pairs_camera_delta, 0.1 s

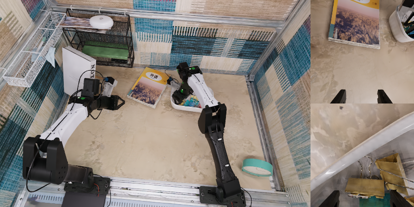R 145 -23 1056, -11 50 86, 70 -58 43, 61. L -176 -10 897, 52 -4 85, 85 12 -51, 38. Camera 928, 1 -52 -85

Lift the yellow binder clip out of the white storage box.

R: position x=+2 y=+7 z=+12 rotation rx=+0.5 ry=-0.4 rz=-3.1 grip=+1 | L: position x=+0 y=+0 z=+0 rotation rx=+0.0 ry=-0.1 rz=+0.0
